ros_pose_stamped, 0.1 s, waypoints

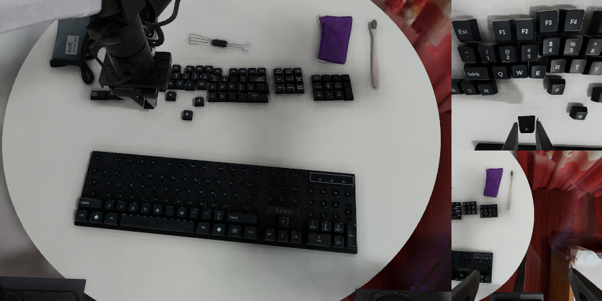R 280 -354 295, 45 2 -89, -1 -100 -3, 92. L 343 141 40, 0 1 -100, -2 -100 -1, 16. Camera 26 -13 535, 42 3 -91, 3 -100 -2
right_pose: {position: {x: 0.2799, y: -0.3539, z: 0.2954}, orientation: {x: -0.972, y: 0.007, z: -0.234, w: 0.013}}
right_gripper: {position: 0.0918}
left_pose: {position: {x: 0.3435, y: 0.1412, z: 0.0405}, orientation: {x: -1.000, y: 0.011, z: 0.002, w: 0.004}}
left_gripper: {position: 0.0165}

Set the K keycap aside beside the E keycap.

right_pose: {position: {x: 0.2798, y: -0.3538, z: 0.2957}, orientation: {x: -0.972, y: 0.006, z: -0.234, w: 0.013}}
left_pose: {position: {x: 0.3394, y: 0.1383, z: 0.0365}, orientation: {x: -1.000, y: 0.006, z: 0.007, w: 0.003}}
left_gripper: {position: 0.0133}
